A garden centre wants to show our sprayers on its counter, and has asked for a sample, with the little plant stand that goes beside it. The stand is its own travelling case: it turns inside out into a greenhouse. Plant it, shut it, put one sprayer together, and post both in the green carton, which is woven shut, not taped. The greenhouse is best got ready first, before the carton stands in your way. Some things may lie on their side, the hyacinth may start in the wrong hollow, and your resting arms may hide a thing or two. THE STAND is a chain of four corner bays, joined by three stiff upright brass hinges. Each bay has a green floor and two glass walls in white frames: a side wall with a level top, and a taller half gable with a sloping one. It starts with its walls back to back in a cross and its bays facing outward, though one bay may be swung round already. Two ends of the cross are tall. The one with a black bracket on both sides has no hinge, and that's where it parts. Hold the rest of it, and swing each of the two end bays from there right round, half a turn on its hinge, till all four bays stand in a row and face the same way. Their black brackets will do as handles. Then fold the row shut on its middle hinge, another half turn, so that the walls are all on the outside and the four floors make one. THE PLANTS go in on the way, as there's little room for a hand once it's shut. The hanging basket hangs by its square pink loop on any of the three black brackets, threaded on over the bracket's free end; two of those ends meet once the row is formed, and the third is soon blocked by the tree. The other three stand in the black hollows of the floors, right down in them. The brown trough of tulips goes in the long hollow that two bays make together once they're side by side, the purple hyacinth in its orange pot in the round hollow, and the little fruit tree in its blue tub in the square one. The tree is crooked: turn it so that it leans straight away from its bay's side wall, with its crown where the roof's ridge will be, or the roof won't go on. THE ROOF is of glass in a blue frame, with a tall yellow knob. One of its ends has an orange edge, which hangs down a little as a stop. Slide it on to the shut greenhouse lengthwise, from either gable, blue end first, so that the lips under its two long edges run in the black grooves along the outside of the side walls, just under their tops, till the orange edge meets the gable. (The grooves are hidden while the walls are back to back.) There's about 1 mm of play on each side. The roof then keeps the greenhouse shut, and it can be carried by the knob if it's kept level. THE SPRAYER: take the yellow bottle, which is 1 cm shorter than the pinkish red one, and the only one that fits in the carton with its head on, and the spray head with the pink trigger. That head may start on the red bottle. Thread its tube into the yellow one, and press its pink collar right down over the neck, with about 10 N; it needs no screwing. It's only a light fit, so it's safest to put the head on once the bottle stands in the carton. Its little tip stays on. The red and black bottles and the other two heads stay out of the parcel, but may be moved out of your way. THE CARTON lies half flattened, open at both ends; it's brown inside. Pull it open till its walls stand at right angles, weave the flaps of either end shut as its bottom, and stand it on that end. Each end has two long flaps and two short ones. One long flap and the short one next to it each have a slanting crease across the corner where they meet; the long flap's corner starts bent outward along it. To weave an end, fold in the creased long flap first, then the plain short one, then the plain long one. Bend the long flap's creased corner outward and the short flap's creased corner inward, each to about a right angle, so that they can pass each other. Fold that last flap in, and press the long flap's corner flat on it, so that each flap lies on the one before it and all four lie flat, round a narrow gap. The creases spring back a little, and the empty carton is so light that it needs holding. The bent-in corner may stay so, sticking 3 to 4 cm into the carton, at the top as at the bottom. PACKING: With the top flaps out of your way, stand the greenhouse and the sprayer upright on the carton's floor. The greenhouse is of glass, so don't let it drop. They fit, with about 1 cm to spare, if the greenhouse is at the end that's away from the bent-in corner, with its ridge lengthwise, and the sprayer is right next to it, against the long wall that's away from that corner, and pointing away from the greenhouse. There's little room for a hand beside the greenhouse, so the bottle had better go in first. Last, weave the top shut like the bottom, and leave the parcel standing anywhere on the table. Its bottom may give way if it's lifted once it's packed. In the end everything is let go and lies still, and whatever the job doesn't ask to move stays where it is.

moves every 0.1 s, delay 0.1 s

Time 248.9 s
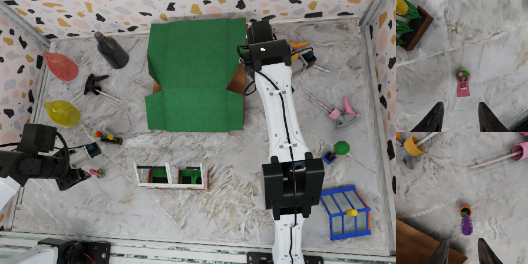C571 R524683330523596514547501412037 L384690278512599509551502414041

R502500496
R502500496
R502500497
R502500497
R502500497
R502500497
R501500497
R501500497
R501500497
R501500497
R501500497
R501500497
R501500497
R501500497
R501500497
R501500497
R501500497
R501500497
R502506498
R503511499
R503515499
